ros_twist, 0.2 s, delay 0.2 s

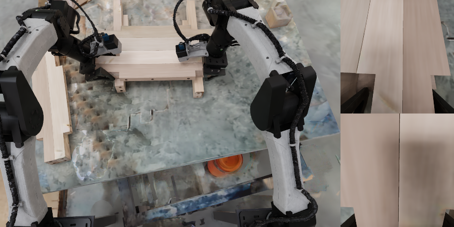R 469 -144 59, -3 14 -99, 100 1 -3, 82. L 474 158 67, 0 -66 -75, -100 -1 1, 82. Camera 56 6 723, 36 -4 -93, -4 -100 3

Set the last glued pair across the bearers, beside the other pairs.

right_twist: {linear: {x: -0.012, y: -0.034, z: 0.062}, angular: {x: 0.00, y: -0.10, z: -0.03}}
right_gripper: {position: 0.083}
left_twist: {linear: {x: -0.009, y: 0.039, z: 0.102}, angular: {x: -0.01, y: 0.04, z: 0.00}}
left_gripper: {position: 0.083}
